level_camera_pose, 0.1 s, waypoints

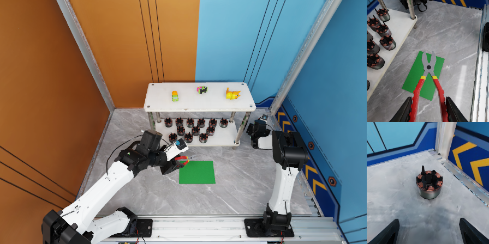R 479 840 675, 44 45 77, 87 -3 -49, 79. L -18 656 347, 71 65 26, 34 0 -94, 46. Camera 874, 0 76 66, 100 0 0
R620710419544545577587497451079 L496664337571565526534500406046

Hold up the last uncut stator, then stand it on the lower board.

R620708420543543579588499452080 L495664337571566525534500406045
